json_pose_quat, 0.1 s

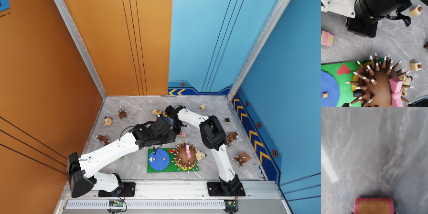R 359 -50 18, 0 -1 -100, 97 -24 0, 31. L 211 8 235, 40 -48 -78, -7 -87 50, 56. Camera -124 56 884, 65 0 -76, 0 -100 -1
{"right": {"position": [0.359, -0.050, 0.018], "rotation": [0.005, 0.788, 0.616, -0.003], "gripper": 0.031}, "left": {"position": [0.211, 0.008, 0.235], "rotation": [0.258, 0.944, 0.021, 0.204], "gripper": 0.056}}

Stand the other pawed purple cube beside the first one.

{"right": {"position": [0.360, -0.047, 0.017], "rotation": [0.005, 0.788, 0.615, 0.003], "gripper": 0.000}, "left": {"rotation": [0.259, 0.944, 0.020, 0.204]}}
